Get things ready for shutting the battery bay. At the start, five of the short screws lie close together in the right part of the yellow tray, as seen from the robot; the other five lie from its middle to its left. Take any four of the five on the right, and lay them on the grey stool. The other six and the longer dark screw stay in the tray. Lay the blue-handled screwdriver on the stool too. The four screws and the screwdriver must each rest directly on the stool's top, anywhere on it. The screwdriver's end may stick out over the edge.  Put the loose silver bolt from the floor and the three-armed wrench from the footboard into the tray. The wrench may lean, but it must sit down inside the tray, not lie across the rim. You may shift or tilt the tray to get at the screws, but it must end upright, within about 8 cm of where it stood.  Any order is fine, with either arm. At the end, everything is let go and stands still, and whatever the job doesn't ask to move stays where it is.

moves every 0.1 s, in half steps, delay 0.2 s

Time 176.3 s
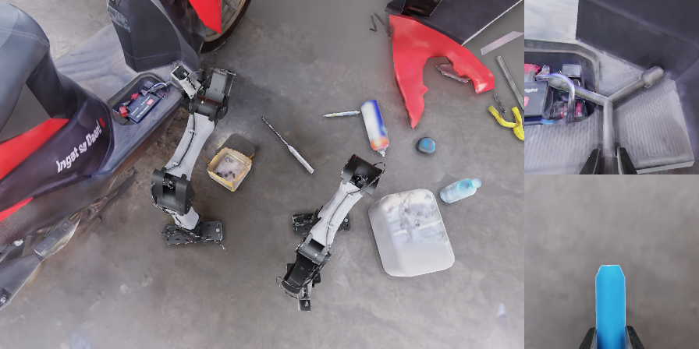C574 R531807238498589455400500506022 L439756388433547558566501576014

R444458528497524500490 L502504501
R447458531497522500490
R444456537497524500490
R451458532496522502490
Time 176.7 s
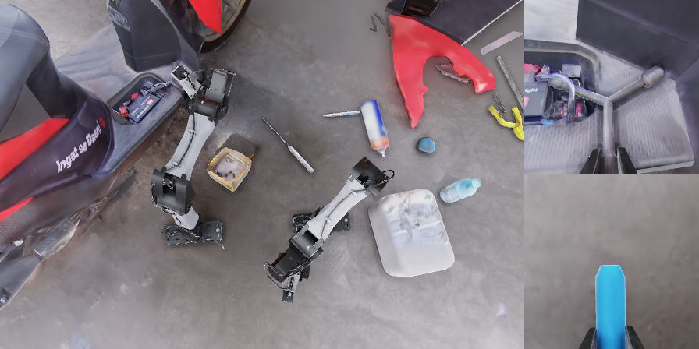C574 R522803244490590457402500522022 L439756388433547558566501576014

R451458535494524500490 L500496500500508500490
R453458542494528500490 L497492497500516500490
R455460540494526500490 L497492495500518500490
R456458544493528502490 L494490492501530498490
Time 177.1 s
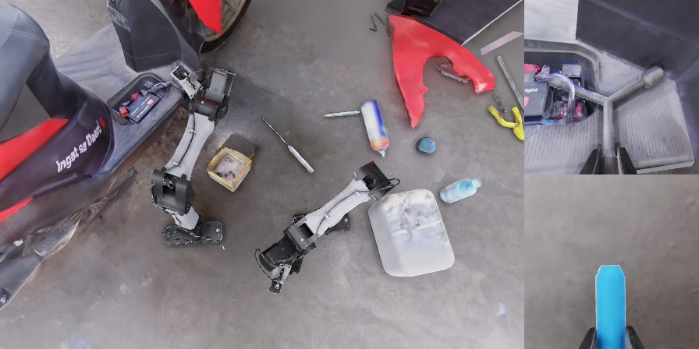C574 R514800252483590461408500539022 L439756388433546558567502575014

R457458550493530502490 L491488489500538500490
R462462544493526502490 L492488491500534500490
R463458545495526503490 L494470495500524500490
R465458552495528503490 L497454500502514501490
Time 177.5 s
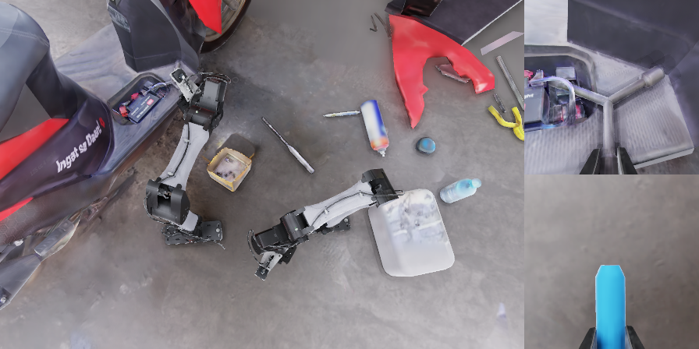C574 R507797261476590465417500556022 L438756386442547567576501565014

R469460548495524503490 L498450499504508501490
R470460553495528503490 L500426494504506501490
R473460559495530503490 L499404492509504502490
R477462551495526503490 L495402493510500504490
